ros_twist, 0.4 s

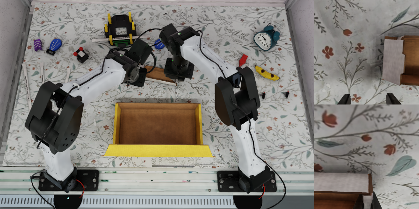R 376 -72 19, -9 1 -100, -22 -98 1, 8. L 375 98 40, 32 1 -95, -19 -98 -8, 40. Camera -6 11 867, 31 -1 -95, 1 -100 1

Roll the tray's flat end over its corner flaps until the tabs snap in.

right_twist: {linear: {x: 0.001, y: -0.001, z: 0.000}, angular: {x: 0.00, y: -0.01, z: -0.01}}
right_gripper: {position: 0.001}
left_twist: {linear: {x: 0.027, y: -0.017, z: 0.043}, angular: {x: -0.07, y: -0.14, z: 0.00}}
left_gripper: {position: 0.040}
